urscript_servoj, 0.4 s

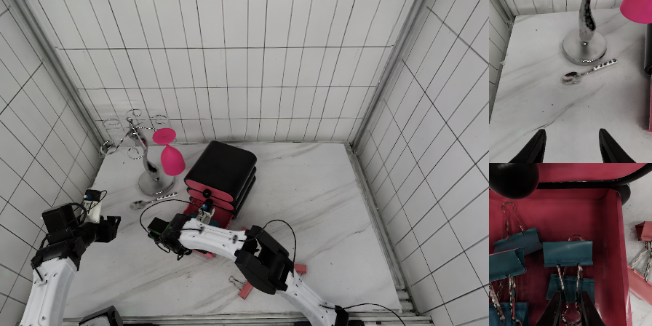R joints 64 137 115 -69 35 89, 288 70 50, 51 -25 -82, -43 -90 1, 20. L joints 21 57 39 -26 19 18, 294 359 156, 75 -7 -65, -8 -100 0, 55. Camera -115 -57 901, 65 -1 -76, -1 -100 0
servoj([1.1163, 2.3879, 2.0123, -1.1958, 0.6079, 1.5511]) # right
rq_move(200) # right
servoj([0.3654, 0.9877, 0.6751, -0.4541, 0.3365, 0.3068]) # left
rq_move(103) # left

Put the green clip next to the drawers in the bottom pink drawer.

servoj([1.1179, 2.3841, 1.9891, -1.1679, 0.6157, 1.5317]) # right
rq_move(165) # right
rq_move(101) # left
